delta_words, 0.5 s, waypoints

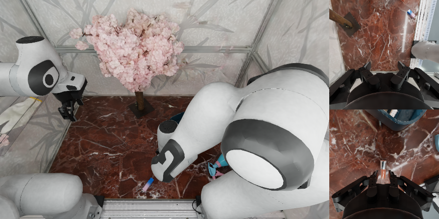R 14 816 324, 1 100 -2, 87 -2 -49, 34. L -389 544 449, -2 100 1, 2 1 -100, 85. Camera 872, -1 76 65, 100 1 0

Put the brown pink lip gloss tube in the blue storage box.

R down 30 cw 1
